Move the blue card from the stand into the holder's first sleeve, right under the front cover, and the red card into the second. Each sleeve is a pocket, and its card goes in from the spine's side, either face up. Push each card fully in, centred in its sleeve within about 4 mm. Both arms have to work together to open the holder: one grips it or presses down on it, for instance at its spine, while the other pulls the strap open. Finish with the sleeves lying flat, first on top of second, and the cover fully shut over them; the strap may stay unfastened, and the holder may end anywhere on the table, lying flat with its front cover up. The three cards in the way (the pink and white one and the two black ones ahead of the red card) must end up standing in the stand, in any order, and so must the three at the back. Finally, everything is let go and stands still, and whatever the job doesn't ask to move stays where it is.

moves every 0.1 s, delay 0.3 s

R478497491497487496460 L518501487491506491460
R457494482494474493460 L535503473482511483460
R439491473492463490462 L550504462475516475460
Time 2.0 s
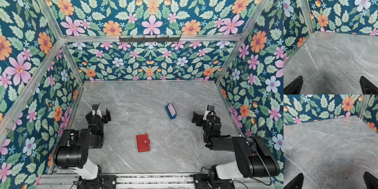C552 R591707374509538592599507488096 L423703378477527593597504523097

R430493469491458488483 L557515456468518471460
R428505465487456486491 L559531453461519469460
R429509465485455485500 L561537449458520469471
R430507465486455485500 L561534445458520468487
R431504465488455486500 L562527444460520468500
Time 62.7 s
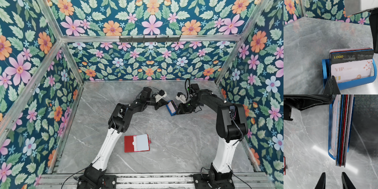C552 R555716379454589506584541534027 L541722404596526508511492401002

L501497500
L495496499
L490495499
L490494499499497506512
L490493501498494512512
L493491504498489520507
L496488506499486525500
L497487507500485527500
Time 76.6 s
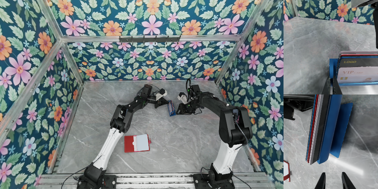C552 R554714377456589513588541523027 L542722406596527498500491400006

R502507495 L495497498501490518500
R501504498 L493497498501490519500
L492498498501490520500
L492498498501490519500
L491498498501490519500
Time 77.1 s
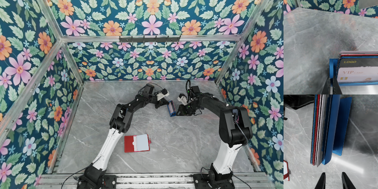C552 R555716376456589511588541523027 L542722405591542505510491401006

L490498498501491517500
L490499498500492516500
L490498498500494513500
L490498499500495512500
L491498499500496509500
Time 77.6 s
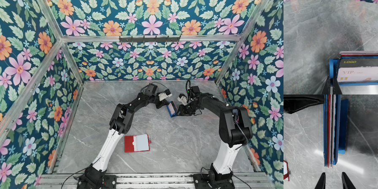C552 R555716376456589511588541523027 L541723404581557513520494402006

L492499500500497508500
L492499500500497506500
L492499500500498506500
L492499500500498505500
L492499500500498505500
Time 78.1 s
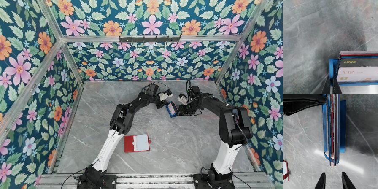C552 R555716376456589511588541523027 L541723404578561515522495403006

L493499499500498505500
L493499500500498505500
L493499499500498505500
L495499499500499504500
L497499499
hold
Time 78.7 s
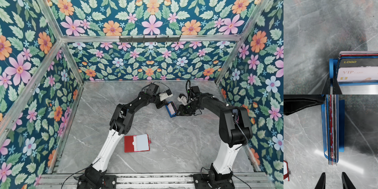C552 R555716376456589511588541523027 L540723404576563516524496403006

hold
hold
hold
L501499500501500499511
L501499501501500499511
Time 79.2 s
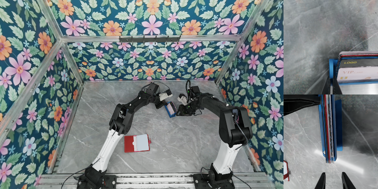C552 R555716376456589511588541523027 L539723404574565516524497403006

L501499500501500499507
hold
L502498500
L502499501
L502499501
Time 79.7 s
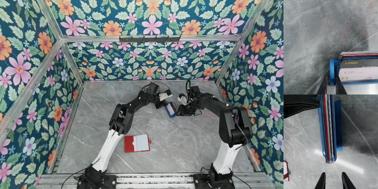C552 R555716376456589511588541523027 L538723404574566517525497403016

L502499501
L499496500
L497494499
L493490498
L490487499
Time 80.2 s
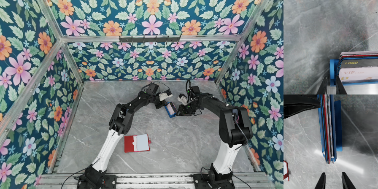C552 R555716376456589511588541523027 L538723404574565517525497403016

L492487500
L496488501
L497490502
L497492503
L497493503
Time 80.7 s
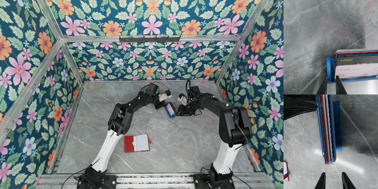C552 R555716376456589511588541523027 L537722402574566516524497403016

L497492503
L497493503
L498493502
L499493501
L501495500
L502497499
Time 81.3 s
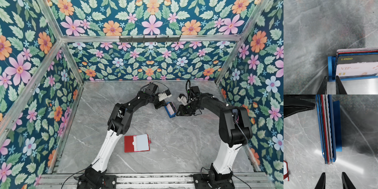C552 R555716376456589511588541523027 L536721402574566517525497403016

hold
hold
hold
L500500503500504490491
L499500506500508481491
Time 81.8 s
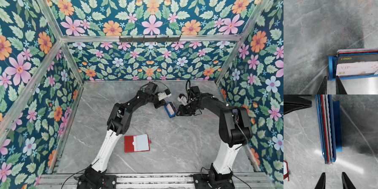C552 R555716376456589511588541523027 L536720402574565516524497403016

L497502509501511473495
L495507510500512470500
R500500501500499500500 L499515507499512471500
R499500503500498500500 L504524501497512474500
R499499505500497500500 L511527496496509483500
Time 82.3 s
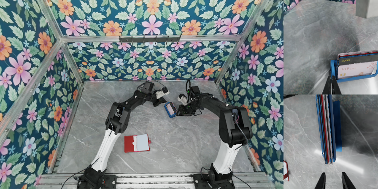C552 R555716376456589511588541523027 L535714406587547513516497401003

R498497507501496501500 L516523495496506490500
R498494509502496501500 L519517497497504494500
R498492510502496501500 L522514498499502497500
R498493509502497501500 L518517495498502498500
R498493507 L512524492496501500500
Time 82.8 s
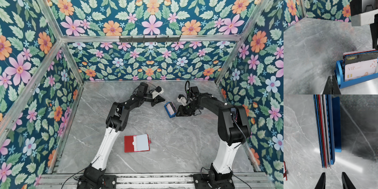C552 R555718376456589509588540525027 L536716409596527504506493400003

R498494506 L507528492495500501500
R498493506 L504529493495499501500
R498493506 L503530494495499502500
R498493506 L503530494495499502500
R498493505 L503526495496499502500
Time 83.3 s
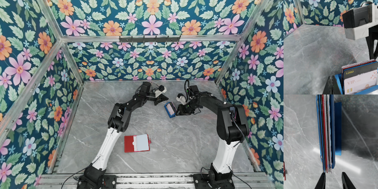C552 R554718378456590508587540528027 L540713408597524503504496400003

R498493505 L503526495496499502500
R498495504 L503527495495499502500
R499497502 L503525496495499502500
L502521498496499502500
L500515500497499502500
